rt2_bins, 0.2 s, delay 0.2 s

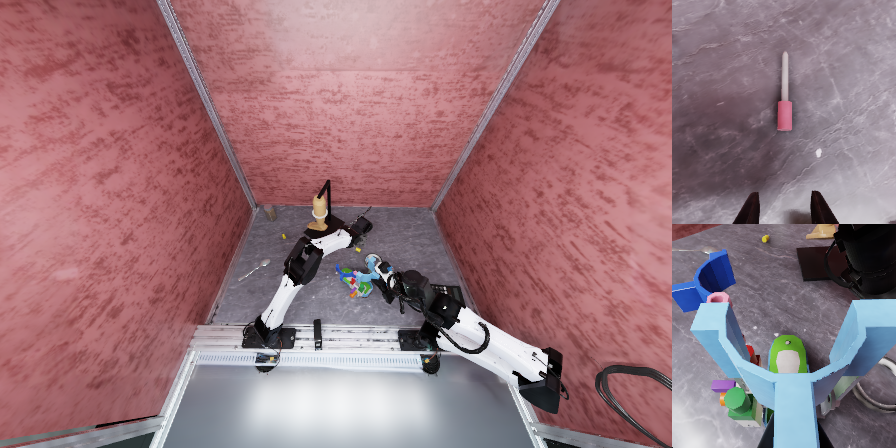R 177 -106 178, 58 64 -51, 75 -66 2, 14. L 455 -65 56, 55 -20 -81, -29 -96 5, 31. Camera -130 52 873, 64 0 -77, 1 -100 1

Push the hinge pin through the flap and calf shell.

0 128 128 128 127 128 128 255 132 127 125 129 125 127 169
